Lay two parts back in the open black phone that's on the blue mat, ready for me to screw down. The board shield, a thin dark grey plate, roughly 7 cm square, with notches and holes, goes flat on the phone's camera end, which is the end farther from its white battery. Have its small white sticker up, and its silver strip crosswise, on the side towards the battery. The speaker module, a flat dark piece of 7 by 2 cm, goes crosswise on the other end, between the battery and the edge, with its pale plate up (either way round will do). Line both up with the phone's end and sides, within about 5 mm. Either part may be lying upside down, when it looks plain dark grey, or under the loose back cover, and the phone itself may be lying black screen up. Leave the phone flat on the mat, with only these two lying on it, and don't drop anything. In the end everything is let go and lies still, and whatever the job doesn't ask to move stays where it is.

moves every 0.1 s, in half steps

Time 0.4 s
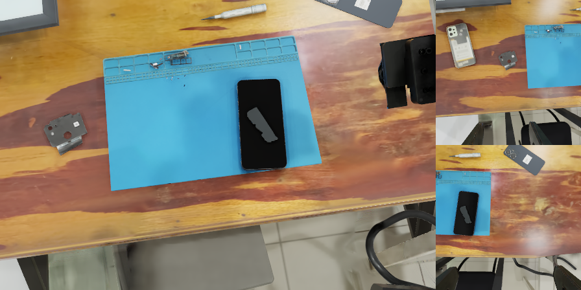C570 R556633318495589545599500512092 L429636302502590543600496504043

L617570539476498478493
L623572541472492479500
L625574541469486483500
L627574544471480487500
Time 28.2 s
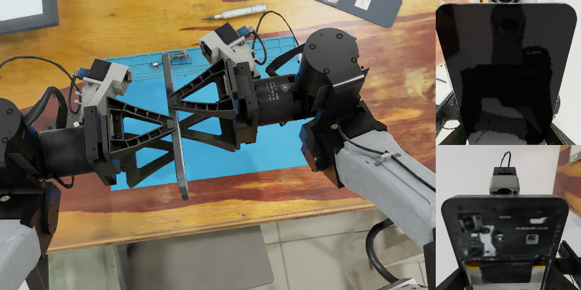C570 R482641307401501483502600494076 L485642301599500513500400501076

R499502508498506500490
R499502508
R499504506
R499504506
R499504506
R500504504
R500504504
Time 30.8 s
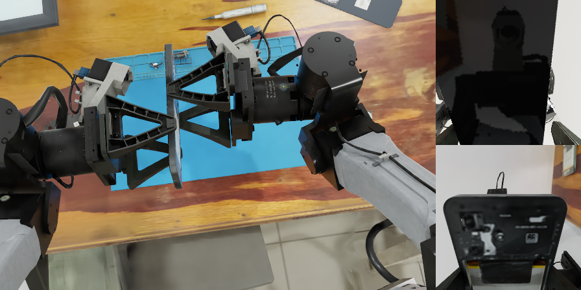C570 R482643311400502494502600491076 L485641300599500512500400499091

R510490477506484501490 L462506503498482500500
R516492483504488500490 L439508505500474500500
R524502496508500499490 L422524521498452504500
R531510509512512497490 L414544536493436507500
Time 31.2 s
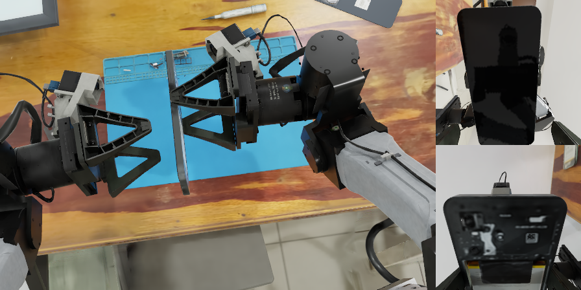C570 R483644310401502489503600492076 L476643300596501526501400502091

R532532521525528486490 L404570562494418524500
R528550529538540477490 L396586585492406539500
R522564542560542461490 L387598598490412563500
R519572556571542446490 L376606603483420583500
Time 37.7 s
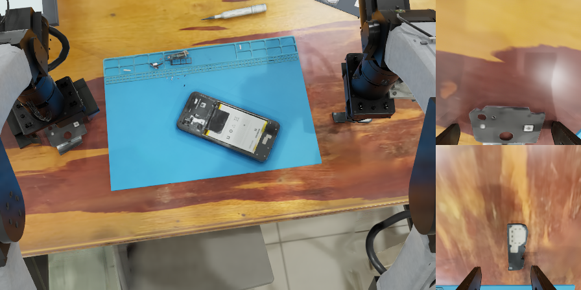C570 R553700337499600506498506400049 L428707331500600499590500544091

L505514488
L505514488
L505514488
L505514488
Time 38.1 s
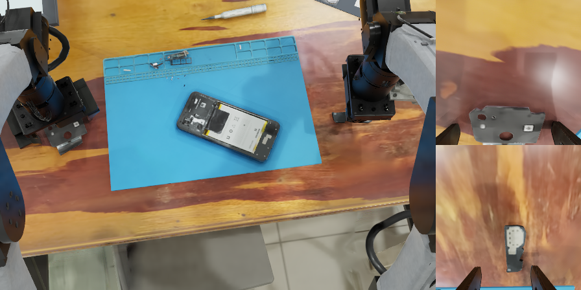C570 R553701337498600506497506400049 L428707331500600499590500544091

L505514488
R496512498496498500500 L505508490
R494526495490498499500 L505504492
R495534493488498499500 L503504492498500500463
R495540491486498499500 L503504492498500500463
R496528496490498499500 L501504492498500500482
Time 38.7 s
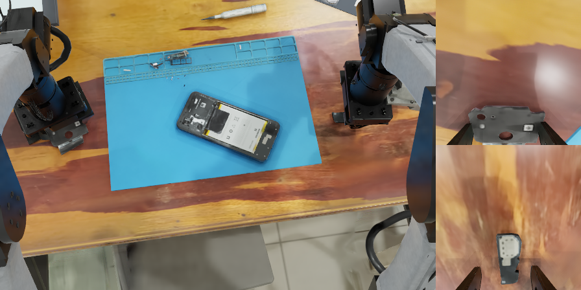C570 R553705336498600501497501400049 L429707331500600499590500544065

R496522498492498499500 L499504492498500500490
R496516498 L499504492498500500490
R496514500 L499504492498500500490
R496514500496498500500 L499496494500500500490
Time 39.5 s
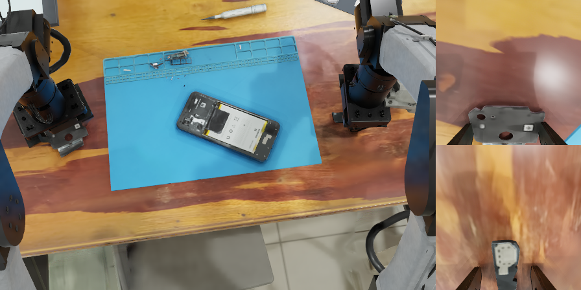C570 R553707335498600499497499400049 L429706330500600500589500545065

R496512498 L547396532528484501490
R496512500 L593406536524470496490
R496512498 L623420537517458493490
R496512498 L643432539513446489490
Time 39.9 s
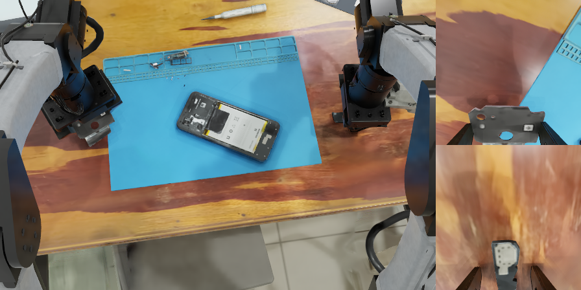C570 R553707335498600499497499400049 L446697333500600505585497553065

R496512498 L649440542513438489490
R496512498 L649454538509432487490
R498512498 L650468534505428486490
R498512500 L640478531505430486490
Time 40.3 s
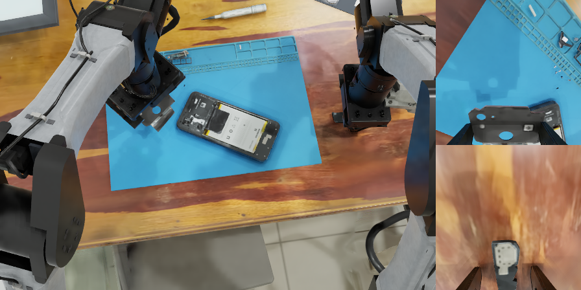C570 R553707335498600499497499400048 L468693336502600507570494571065

R498512498 L630482528505432486490
R498512498 L593506520499446492490
R498512498 L559528513494458495490
R500512498 L527532508492472499490
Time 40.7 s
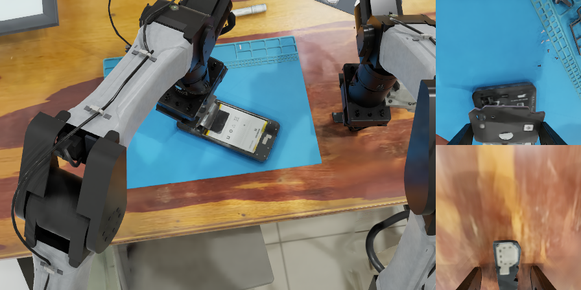C570 R553707335498600499497499400048 L486697337502600506550494586065

R500512496 L511524509494482499490
R500512496 L509498515500490498490
R498512496 L509482517504494496490
R498512496 L508476519507496495490
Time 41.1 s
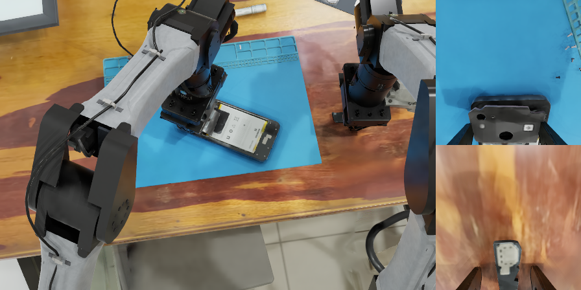C570 R553707336498600499497499400048 L486703336499600500544500590065

R500512496 L509476517507498495490
R500512496 L507478517506500497490
R500512496 L507476517506500497490
R498512496 L507480513506500497490
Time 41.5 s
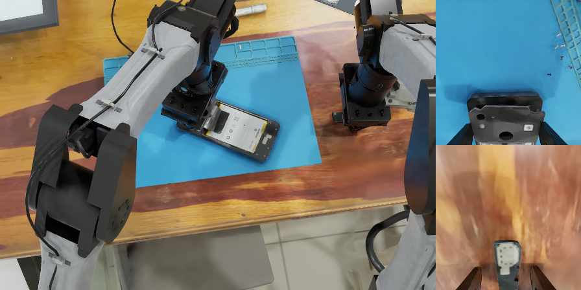C570 R553707336498600499497499400048 L487702337500600502543498590065

R498512496 L503488506
R500512496 L502492504
R500512496 L502492502
R500512496 L502492502
R498512496 L502492502
R498512496 L500494502
R500512496 L500494502
R500512496 L500494500
R500512496 L502494500
R498512496 L502494500
R498512496 L500494500
R500506498 L502494500498500500490
R500502500500500500500 L504496498
R500502500500500500462 L506504501496500500490
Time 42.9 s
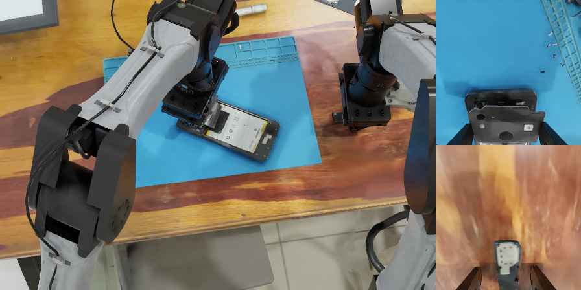C570 R553707336498600499497499400039 L487700338501600503543497590065

R500502498500500500462 L502518496494500501490
R498502496498500500482 L501524494492500503490
R498502496498500500491 L499532492492500503490
R498492498502500500491 L501534492492500503490
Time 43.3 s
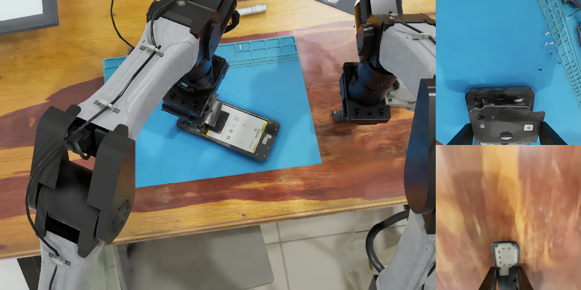C570 R553707336498600499497499400020 L488699338501600503543497590065

R500482502504500498491 L499534492492500503490
R499452510514500499490 L499534490492500503490
R500422518526500500490 L499534492492500503490
R500408524530500499490 L499536490490500503490
R500404520530500499490 L499534490490500503490
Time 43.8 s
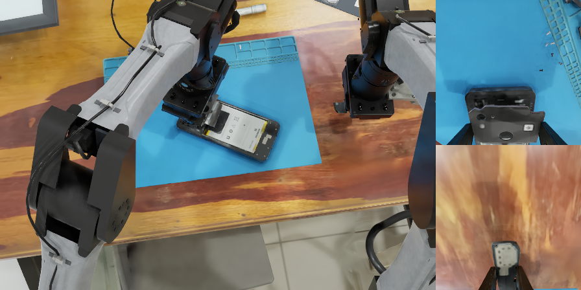C570 R553702338498600505497505400020 L488700338501600503543497590065

R499432512522500500490 L499532492492500503490
R499454508514500499490 L500520496
R500466504510500499490 L500506498
R500470504510500499490
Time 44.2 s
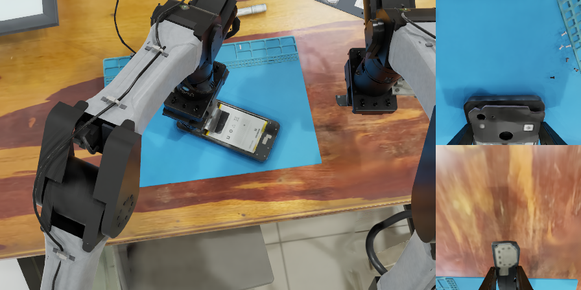C570 R553697339498599511497510401020 L487703337500600499543501590065

R500470504510500499490
R500470502508500499490
R500474502508500499490
R500484500
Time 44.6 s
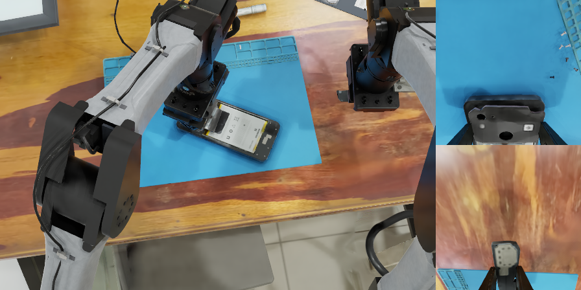C570 R553694340498599515497514401020 L487703337500600499543501590065

R500494498
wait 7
L498500500
L496502500
L494502499
L492500499
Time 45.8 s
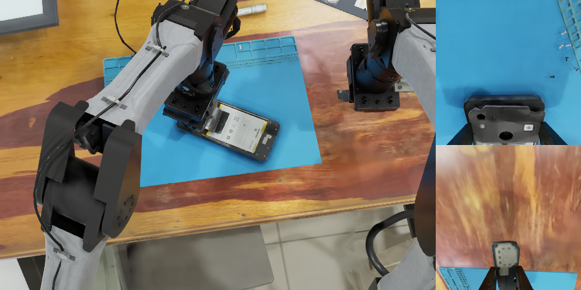C570 R553694339499599515497515401020 L487703337500600499543501590065

L490502499
L490502499
L492502499
L492502497
L492502497
L492502495
L492500495
L494498497
L496496500
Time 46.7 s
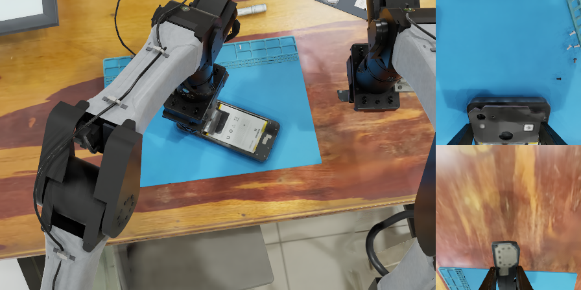C570 R553694339499599515497515401020 L487704336499600498544502590065

L496496502
L496496502
L496496502
L496496502
L498496502
L498496502
L498496502
L500496502
L500496502
L500496502
L500496502
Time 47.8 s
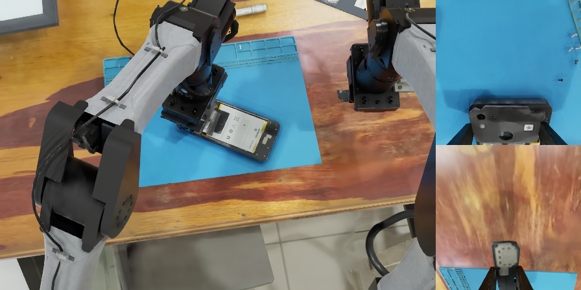C570 R553694339499599515497515401020 L486704336499600497544503590065

L502496502
L502496502
L504496502
L506496501
L506496501
L508496501
L508496499
L510496499
L510496499
L510496499
L510496499
L510496499
L508496499
L506496501
L506496501
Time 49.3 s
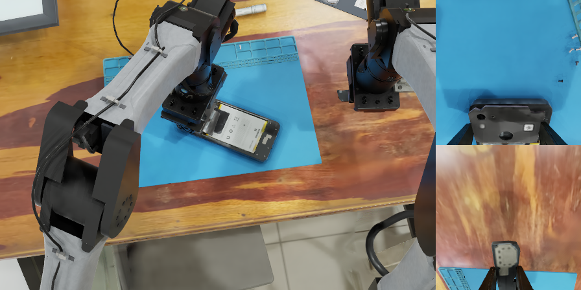C570 R553694339499599515497515401020 L486704336499600497543503590065

L506496501
L506496501
L504496502
L502496502
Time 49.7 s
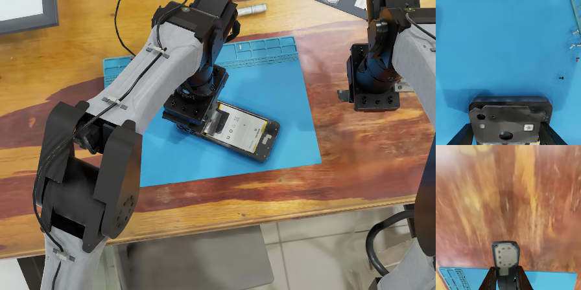C570 R553694339499599515497515401020 L487704336499600498543503590065

L502496502
L502496502
L502498502
L502498502
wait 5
L498500502500502500520
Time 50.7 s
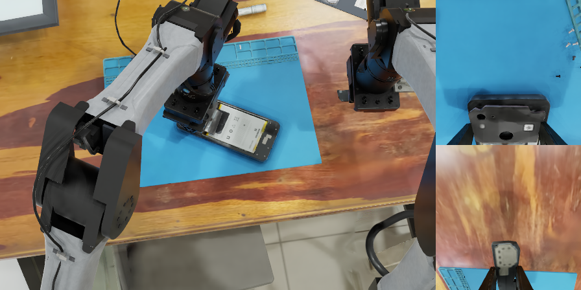C570 R553694339499599515497515401020 L487704336499600498543502590068

L498500500500502500520
L498500500500502500513
hold
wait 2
R484498495500486500490
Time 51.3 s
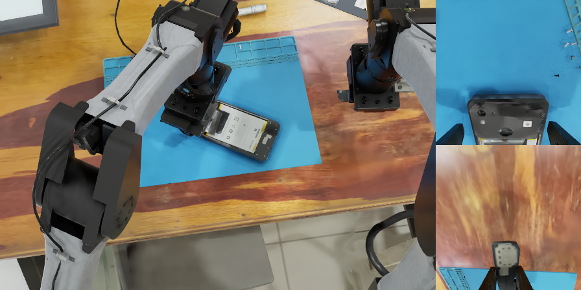C570 R553694339499599515497515401020 L487703336499600498543502590084

R469496491500474498490
R430490480501440494490 L498498500
R400484471501412490490 L500492502502500500500
R377480463503386488490 L501476506506500499500
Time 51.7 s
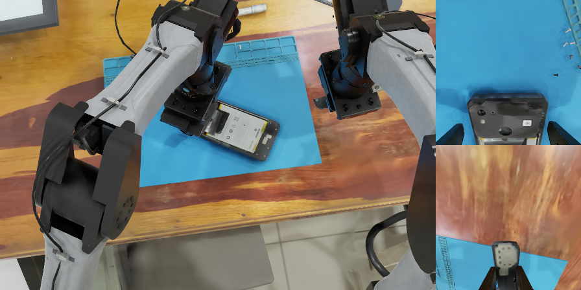C570 R540692336497599515528515405020 L487703336500600499544501590084

R371480458505374486490 L503462508510500497500
R379490459503376486490 L491444509512498495500
R387500460501382486490 L479434506512494495500
R424528469493410487490 L440438495508486497508
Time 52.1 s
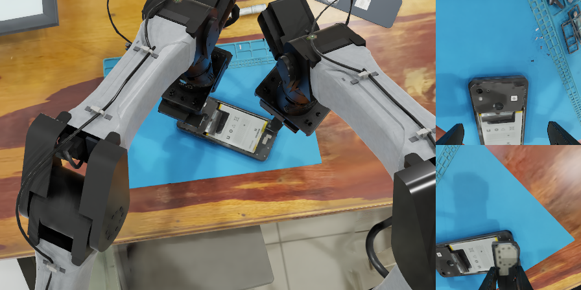C570 R520690328494599514579513440020 L488692338503600507543492590086

R452550478485436487490 L401448487504478498508
R481562488481464488490 L359464479498468500500
R492558497483480490490 L344474474496462502500
R495532506490490495490 L344478470496460502500
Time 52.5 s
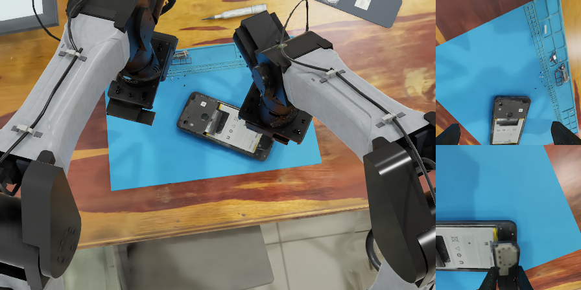C570 R516698324497600504590504456020 L467682336503599512527488595091

R495516508496494498490 L346480468498460500500
R493510509 L354482467500460500500
R493508509 L360484467500460500500
R495508510 L394492474498470500500
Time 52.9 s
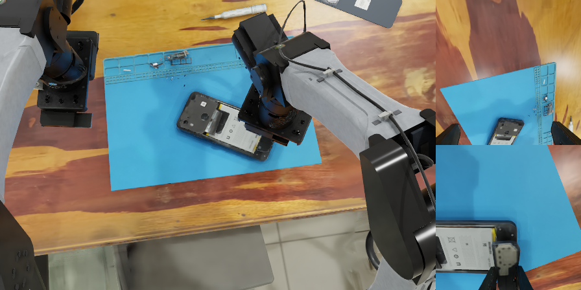C570 R516698324498600504590504457020 L443675333500599516505484599091

R495508510 L423500481498478500500
R495506510 L459514482494488499500
R497502508 L479520484492494499500
R497500506 L489522487492496499500
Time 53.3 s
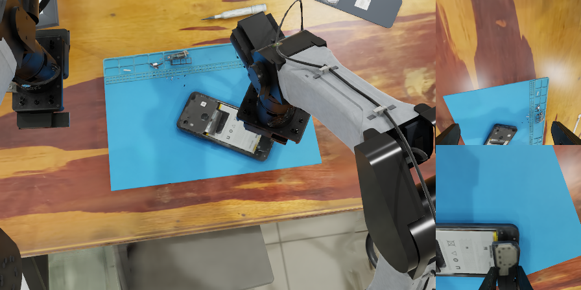C570 R516699325498600503591503458020 L437673332499598518499482598091

R500500504 L491522487492496499500
L491522487492498499500
L491520487492496499500
L491516491494498499500
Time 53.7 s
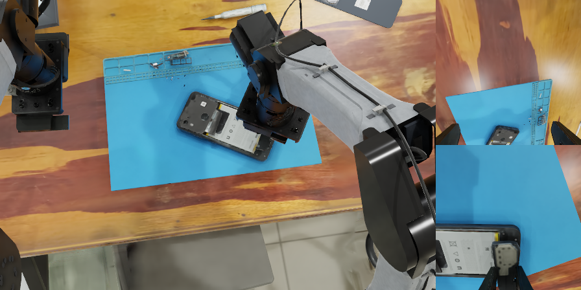C570 R516699325498600503591503458020 L437674331499599516499484599091

L494512495
L498510496
L500508498
L500508500
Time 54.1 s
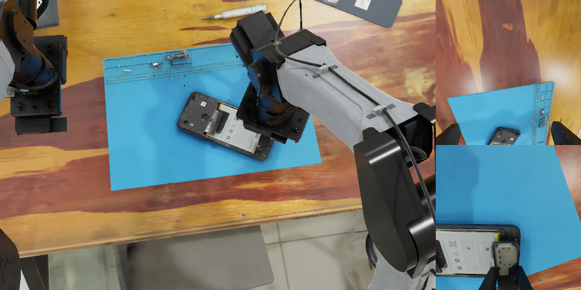C570 R516699325498600503591503458020 L436675330499599515498485599091

L500506500
L500506500
L500506500
L500504500
L500504500
L500504500
L500504500
L500504500
L502504500
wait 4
R496508498496500500490
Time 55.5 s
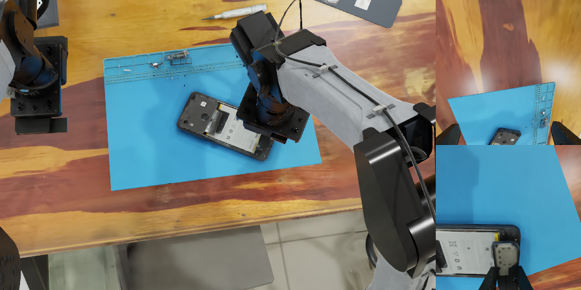C570 R516699325498600503591503458020 L436676330499599515498485599091

R495516493494502497490
R495520493494502497490
R497520494494502497490
R497516494494502497490
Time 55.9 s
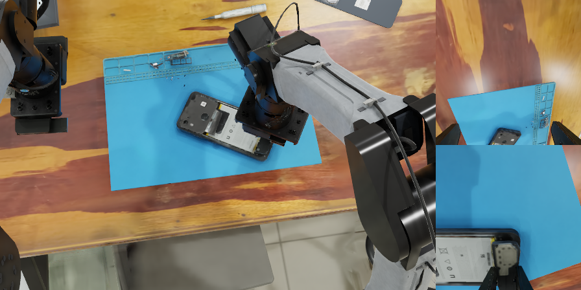C570 R516703324500600499591500458020 L436676330499599515498485599091

R497516494494502497490
R496508496
R496502498
R496500498
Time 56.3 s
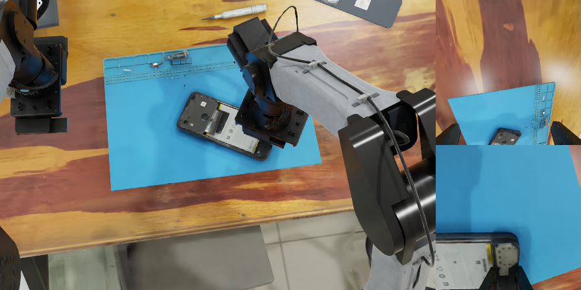C570 R516704324501600497591498458020 L436676330499599515498485599091

R494500497
R496500498
R496500500
hold
hold
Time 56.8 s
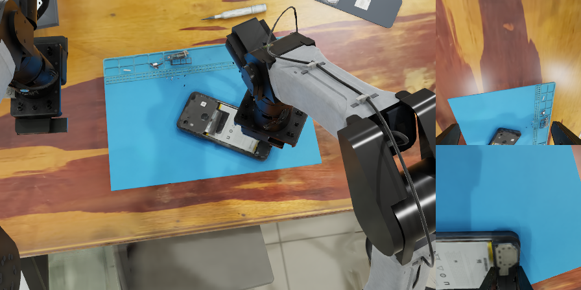C570 R516704324501600497590498457020 L436676330499599515498485599091

R498500500500500500521
R500500500500500500521
R500500500500500500514
hold
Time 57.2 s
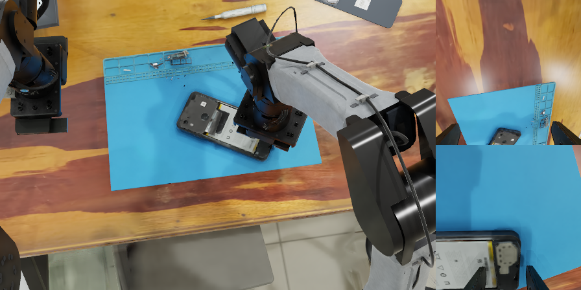C570 R516704323501600497590498457040 L436676330499599515498485599091

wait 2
R500494502502500502500
R498488504
R497474506508500505500
R495460510513500507500
R503436516521502510500
R508412521527506512500
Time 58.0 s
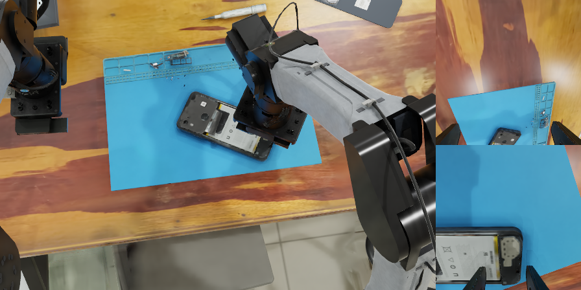C570 R515702324499600500590501457040 L436676330499599515498485599091

R540396528531516515540
R569394534533524515540
R599402539531534511531
R607412534527536508513
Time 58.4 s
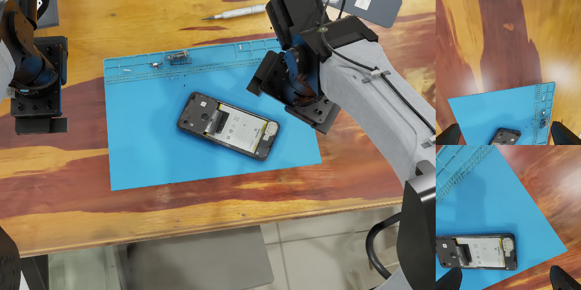C570 R525684332493598520583517447089 L436676330499599515498485599091

R586436522520528506506
R565452514516520503500
R534468505510510503500
R518474502508506503500
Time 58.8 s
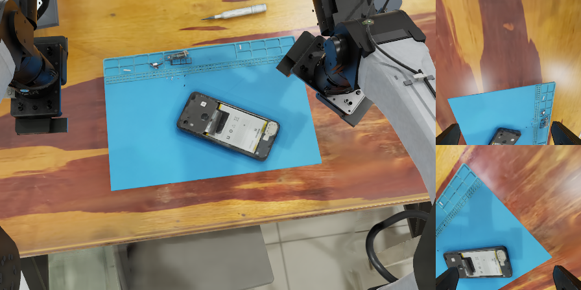C570 R534679335494596526577522439092 L436676330499599515498485599091

R510478499506502501500
R508478499506502501500
R508478499508502501500
R508478501508502503500
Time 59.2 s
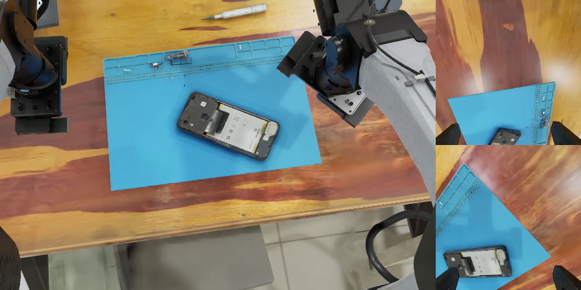C570 R534679335494596526577521439092 L436676330499599515498485599091

R508482501506502501500
R506492501
hold
hold
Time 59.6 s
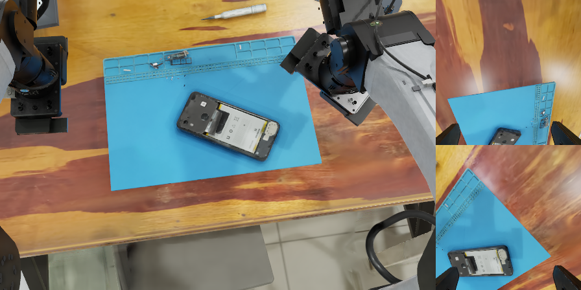C570 R534677335493596529576524439092 L436676330499599515498485599091

hold
hold
hold
hold
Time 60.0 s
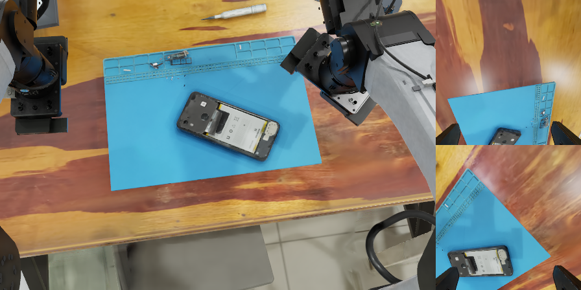C570 R535677335493596529576524439092 L436676330499599515498485599091

hold
hold
hold
hold
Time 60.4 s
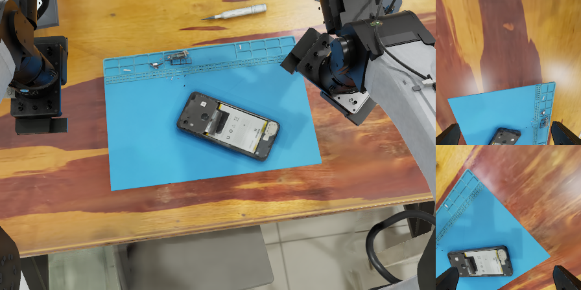C570 R535677335494596529576523439092 L436676330499599515498485599091

hold
hold
hold
hold
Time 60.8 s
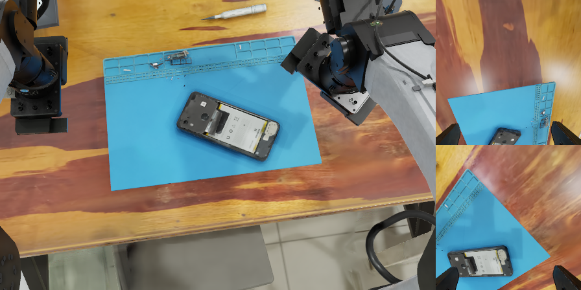C570 R535677335494596529576523439092 L436676330499599515498485599091

done
